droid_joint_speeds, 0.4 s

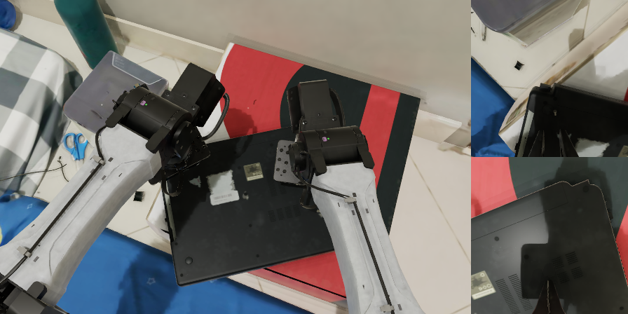R joints 16 117 103 -61 4 15, 440 -114 214, 27 1 -96, 1 -100 0, 0. L joints -21 118 111 -75 -11 -59, 412 107 233, 18 14 -97, 61 -79 0, 18. Camera 177 -38 905, 36 6 -93, 16 -99 0

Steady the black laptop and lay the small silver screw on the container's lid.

[0.00, 0.02, -0.02, 0.02, -0.01, 0.00, 1.00, 0.00, 0.04, -0.08, 0.12, 0.00, 0.00, 0.81]
